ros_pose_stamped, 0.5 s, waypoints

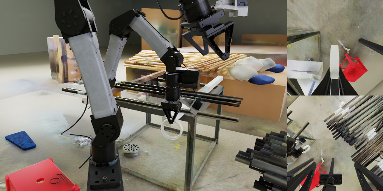R 269 -270 303, 46 1 -89, 1 -100 -1, 95. L 275 35 1, 0 1 -100, -57 -82 -1, 18. Camera 7 -765 354, 18 94 -29, 98 -19 0
right_pose: {position: {x: 0.2694, y: -0.2705, z: 0.3029}, orientation: {x: -0.972, y: -0.002, z: -0.236, w: 0.004}}
right_gripper: {position: 0.0945}
left_pose: {position: {x: 0.2746, y: 0.0351, z: 0.0014}, orientation: {x: -0.955, y: 0.298, z: 0.000, w: 0.003}}
left_gripper: {position: 0.0179}

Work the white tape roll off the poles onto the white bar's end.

right_gripper: {position: 0.0946}
left_pose: {position: {x: 0.2524, y: 0.0520, z: 0.0108}, orientation: {x: -0.943, y: 0.334, z: -0.002, w: -0.002}}
left_gripper: {position: 0.0000}
